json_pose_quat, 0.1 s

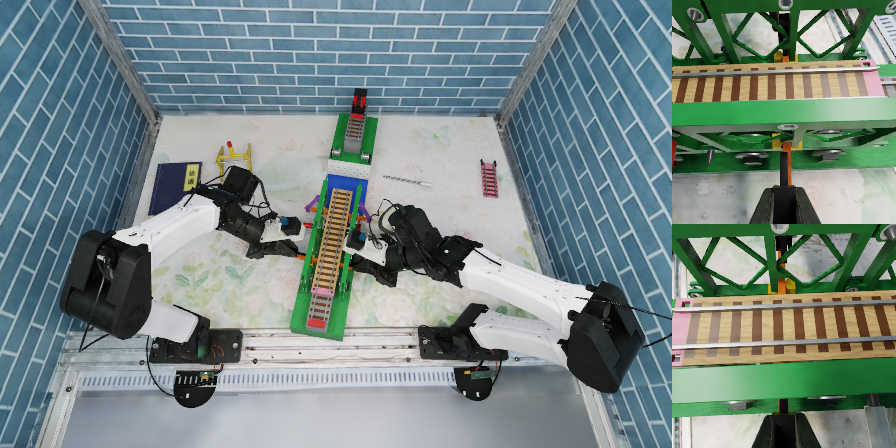R 157 -63 119, 15 70 -69, 97 -22 -1, 14. L 193 93 124, -15 -73 -66, -98 21 -2, 14. Camera -171 13 890, 49 -3 -87, -1 -100 2
{"right": {"position": [0.157, -0.063, 0.119], "rotation": [0.248, -0.721, -0.572, -0.303], "gripper": 0.014}, "left": {"position": [0.193, 0.093, 0.124], "rotation": [0.315, 0.571, -0.711, 0.264], "gripper": 0.014}}

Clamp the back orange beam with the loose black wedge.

{"right": {"position": [0.158, -0.062, 0.119], "gripper": 0.000}, "left": {"position": [0.189, 0.093, 0.120], "rotation": [0.311, 0.575, -0.711, 0.260], "gripper": 0.000}}
